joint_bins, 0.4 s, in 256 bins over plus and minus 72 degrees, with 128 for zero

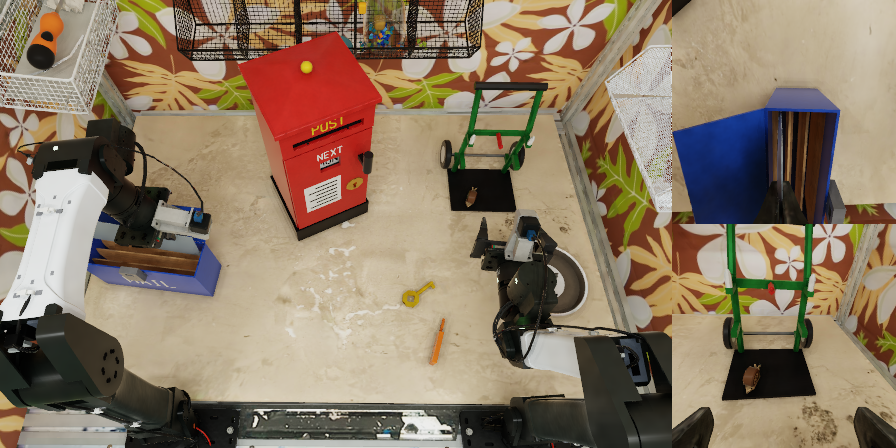R joints 4 85 11 66 13 -2, 360 -315 123, 98 -15 -15, -14 -99 8, 92. L joints 8 97 94 -85 8 105, 310 322 187, 5 -13 -99, -99 13 -6, 3. Camera -5 10 855, 45 2 -89, 1 -100 -2

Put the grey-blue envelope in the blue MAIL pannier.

128 128 128 128 128 128 255 131 129 125 131 131 131 0
